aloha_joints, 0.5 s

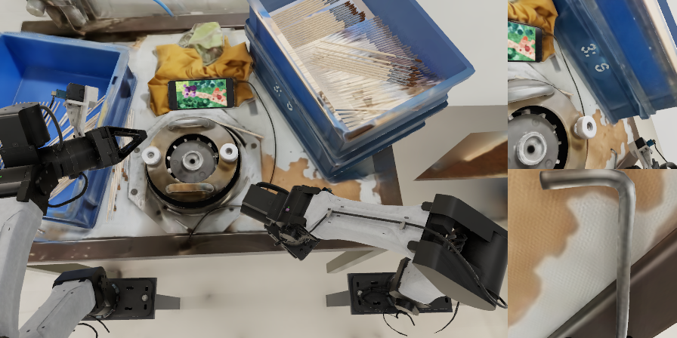R joints 63 94 51 -48 0 108, 115 -84 14, -2 -2 -100, -71 -71 3, 31. L joints 7 61 45 -32 54 -17, 275 206 214, 49 -76 -43, -24 -59 77, 28. Camera -28 0 877, 34 -1 -94, -2 -100 0
[0.121, 1.065, 0.789, -0.559, 0.949, -0.293, 0.29, 1.093, 1.646, 0.890, -0.835, -0.009, 1.878, 0.33]

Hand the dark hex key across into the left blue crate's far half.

[0.121, 1.065, 0.788, -0.557, 0.950, -0.293, 0.29, 0.961, 1.547, 0.901, -0.948, 0.031, 1.785, 0.32]
